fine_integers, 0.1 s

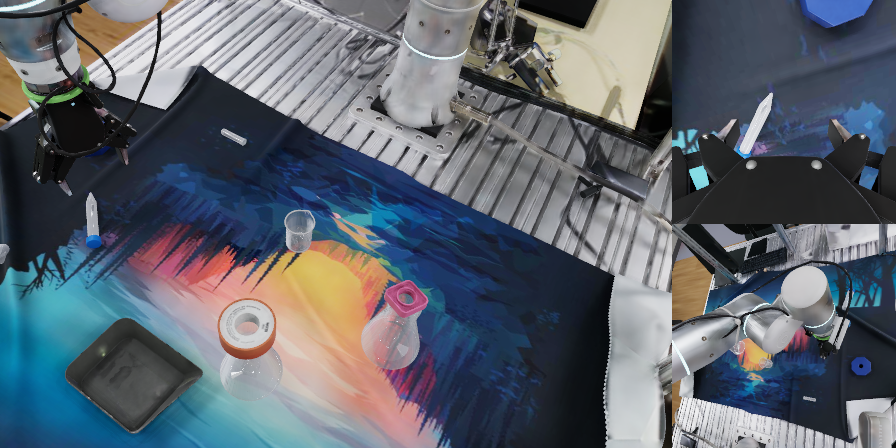R 534 -347 57, -2 6 -100, -96 28 4, 94. Camera 909 243 782, -56 -24 -79, -50 86 9
53409,-34681,5728,-18706,24988,930,9438

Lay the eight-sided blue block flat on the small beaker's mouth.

47844,-42693,4235,-14297,27928,344,9397
